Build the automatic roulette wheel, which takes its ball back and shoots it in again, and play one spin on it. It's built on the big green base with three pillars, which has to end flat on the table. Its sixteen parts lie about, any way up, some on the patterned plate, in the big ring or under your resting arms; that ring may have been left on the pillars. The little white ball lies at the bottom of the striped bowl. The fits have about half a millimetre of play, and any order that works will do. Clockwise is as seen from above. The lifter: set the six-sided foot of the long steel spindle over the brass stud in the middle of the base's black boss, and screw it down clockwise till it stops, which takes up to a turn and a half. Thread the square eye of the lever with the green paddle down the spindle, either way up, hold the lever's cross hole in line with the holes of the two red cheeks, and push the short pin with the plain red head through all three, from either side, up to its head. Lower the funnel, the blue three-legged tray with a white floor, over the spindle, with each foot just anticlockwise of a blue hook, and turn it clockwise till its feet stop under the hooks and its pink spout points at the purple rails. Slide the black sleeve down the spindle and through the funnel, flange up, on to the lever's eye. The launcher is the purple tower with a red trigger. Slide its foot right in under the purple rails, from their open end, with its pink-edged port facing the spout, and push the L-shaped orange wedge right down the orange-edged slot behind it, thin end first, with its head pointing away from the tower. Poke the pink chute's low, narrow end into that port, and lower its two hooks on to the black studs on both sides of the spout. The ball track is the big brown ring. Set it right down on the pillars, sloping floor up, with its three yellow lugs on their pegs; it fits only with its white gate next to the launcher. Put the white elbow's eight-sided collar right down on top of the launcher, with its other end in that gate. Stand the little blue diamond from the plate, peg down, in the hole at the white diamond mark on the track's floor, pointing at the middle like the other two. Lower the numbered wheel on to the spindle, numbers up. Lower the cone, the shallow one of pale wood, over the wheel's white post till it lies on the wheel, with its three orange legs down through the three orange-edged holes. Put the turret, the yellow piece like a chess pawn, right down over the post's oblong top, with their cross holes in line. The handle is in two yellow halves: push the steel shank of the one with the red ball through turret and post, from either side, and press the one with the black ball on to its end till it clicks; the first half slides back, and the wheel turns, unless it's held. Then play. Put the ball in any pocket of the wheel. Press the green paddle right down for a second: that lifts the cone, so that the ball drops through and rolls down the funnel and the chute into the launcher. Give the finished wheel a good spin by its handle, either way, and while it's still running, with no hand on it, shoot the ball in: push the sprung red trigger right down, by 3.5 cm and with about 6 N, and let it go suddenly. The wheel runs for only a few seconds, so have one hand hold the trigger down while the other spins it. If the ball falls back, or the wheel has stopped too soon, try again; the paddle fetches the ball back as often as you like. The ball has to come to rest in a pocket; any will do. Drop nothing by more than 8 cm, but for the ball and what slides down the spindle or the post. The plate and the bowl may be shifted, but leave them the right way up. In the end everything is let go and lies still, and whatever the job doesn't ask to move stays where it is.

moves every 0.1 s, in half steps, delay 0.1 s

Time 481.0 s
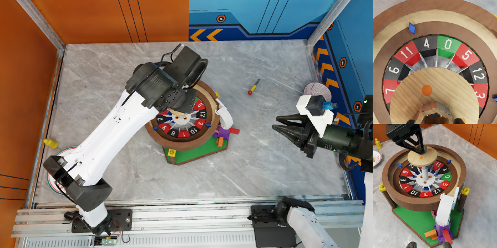C569 R555627300423545546552502585020 L497649326511592538595501470030

hold
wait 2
L501506504498502499507
L498510506496504501500
L500514506494506500500
